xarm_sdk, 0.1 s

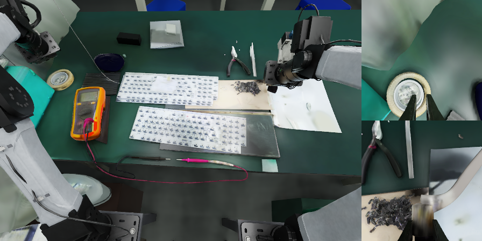R 461 -261 81, 56 -5 -82, -8 -100 0, 24. L 522 523 110, 46 38 -80, 64 -77 -1, 14. Camera 56 3 530, 46 6 -89, 6 -100 -4
right.set_servo_cartesian([461.4, -260.6, 80.6, 179.7, -34.5, -4.4])
right.set_gripper_position(223)
left.set_servo_cartesian([521.8, 523.2, 109.9, -179.5, -36.6, 39.4])
left.set_gripper_position(129)

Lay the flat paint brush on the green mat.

right.set_servo_cartesian([488.1, -222.7, 90.1, 180.1, -36.1, 2.4])
right.set_gripper_position(0)
left.set_servo_cartesian([521.7, 523.3, 110.0, -179.5, -36.6, 39.4])
left.set_gripper_position(123)
